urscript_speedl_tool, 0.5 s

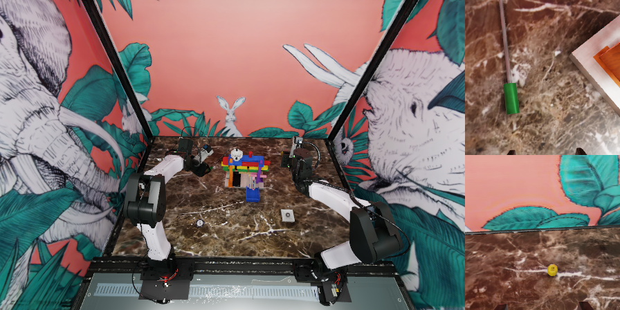R 275 660 577, 7 31 95, 100 0 -7, 46. L -126 779 559, 44 81 39, 74 -9 -67, 40. Camera 874, 1 77 64, 100 -1 0

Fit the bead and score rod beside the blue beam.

speedl(in_tool([-0.084, 0.055, 0.110, 0.00, -0.19, 0.00]), a=5) # right
rq_move(136) # right
speedl(in_tool([-0.020, -0.010, 0.017, 0.07, -0.03, -0.05]), a=5) # left
rq_move(152) # left
